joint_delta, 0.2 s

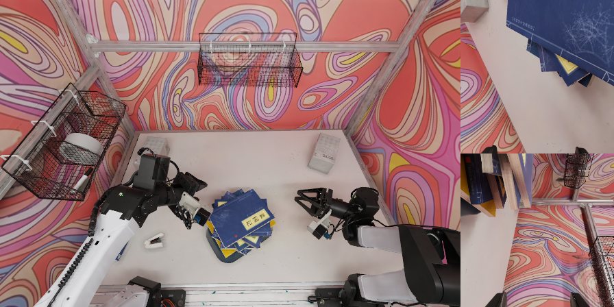R joints -6 85 17 59 -73 -99, 283 -176 158, 40 92 -5, 1 5 100, 45. L joints -16 64 61 -47 25 110, 265 157 231, 44 -57 -69, -52 47 -72, 54. Camera -51 66 798, 64 -1 -77, -1 -100 0

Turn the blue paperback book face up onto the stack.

done
